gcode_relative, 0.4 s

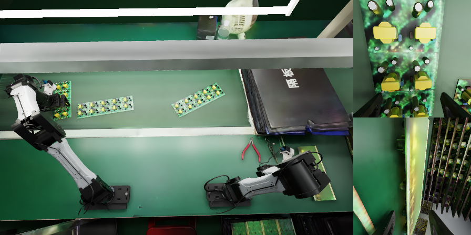R 73 -617 34, 1 -93 -38, 3 -38 93, 48. L 435 570 27, 17 -4 -98, 20 -98 8, 81. Camera 0 -38 859, 40 -1 -92, -2 -100 0

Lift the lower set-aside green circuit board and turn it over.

T1 G91 G1 X0.1 Y-8.5 Z-1.8 A0.3 B-0.2 C-0.3 S48.7
T2 G91 G1 X-4.0 Y-2.3 Z22.3 A0.8 B-0.5 C0.1 S82.1
